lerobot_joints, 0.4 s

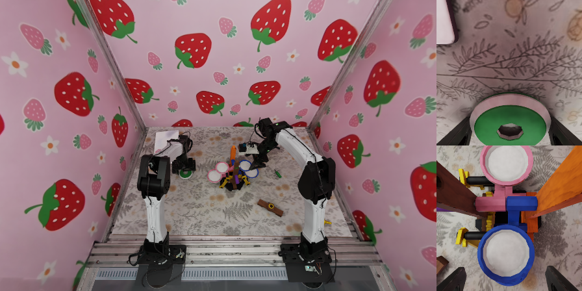R joints 19 120 112 -77 -29 -76, 376 -93 152, -7 49 -87, 99 11 -2, 82. L joints -8 124 91 -57 0 -16, 400 250 13, 1 0 -100, 14 -99 0, 79. Camera -118 62 886, 63 0 -78, -1 -100 -1
{"right_j1.pos": 19.2, "right_j2.pos": 119.6, "right_j3.pos": 111.9, "right_j4.pos": -76.5, "right_j5.pos": -28.9, "right_j6.pos": -76.0, "right_grip.pos": 85, "left_j1.pos": -7.8, "left_j2.pos": 123.5, "left_j3.pos": 90.8, "left_j4.pos": -56.9, "left_j5.pos": 0.2, "left_j6.pos": -16.0, "left_grip.pos": 83}

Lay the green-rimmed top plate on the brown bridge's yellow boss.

{"right_j1.pos": 19.2, "right_j2.pos": 119.6, "right_j3.pos": 111.9, "right_j4.pos": -76.5, "right_j5.pos": -28.9, "right_j6.pos": -76.0, "right_grip.pos": 85, "left_j1.pos": -7.8, "left_j2.pos": 121.8, "left_j3.pos": 94.5, "left_j4.pos": -62.9, "left_j5.pos": 0.2, "left_j6.pos": -16.0, "left_grip.pos": 79}
